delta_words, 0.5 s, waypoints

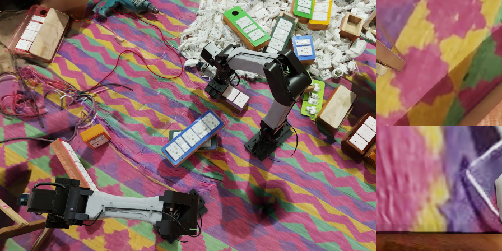R 133 1049 507, 0 100 0, 59 0 80, 94. L -397 883 41, -57 82 6, 9 -1 100, 93. Camera 1073, 0 95 31, 100 0 0

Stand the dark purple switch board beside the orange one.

R up 1 away 1 tipaway 0 close 40 L open 2
